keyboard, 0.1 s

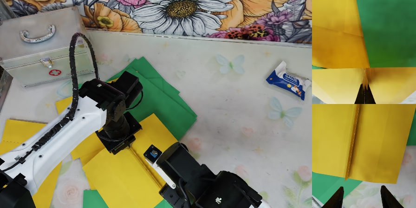R 45 637 69, -24 95 21, 65 0 76, 56. L -83 687 175, 15 97 -17, 78 -1 63, 2. Camera 772, 0 92 40, 100 0 0

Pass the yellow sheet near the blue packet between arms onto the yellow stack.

R> f1 L> a11 w2 e7 x2
